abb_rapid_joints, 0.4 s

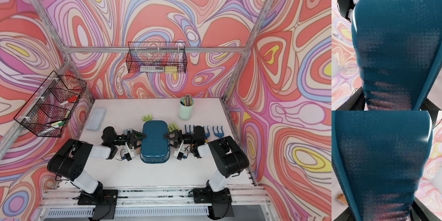R joints 18 96 26 71 -72 -90, 250 -58 189, 1 100 1, -2 -1 100, 67. L joints -16 94 26 69 73 91, 250 61 190, 1 -100 0, 2 0 -100, 67. Camera -126 -54 899, 64 -1 -77, -1 -100 0
T_ROB_R: MoveAbsJ [17.8,95.9,26.2,71.1,-72.3,-90.2], vmax, fine, tool0;
T_ROB_R: g_MoveTo 67.3;
T_ROB_L: MoveAbsJ [-16.5,94.3,25.8,68.7,73.2,90.9], vmax, fine, tool0;
T_ROB_L: g_MoveTo 66.9;

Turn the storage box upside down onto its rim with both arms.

T_ROB_R: MoveAbsJ [17.7,95.3,25.8,69.0,-72.5,-91.1], vmax, fine, tool0;
T_ROB_R: g_MoveTo 95.9;
T_ROB_L: MoveAbsJ [-16.7,94.5,25.8,67.0,73.5,91.3], vmax, fine, tool0;
T_ROB_L: g_MoveTo 54.5;
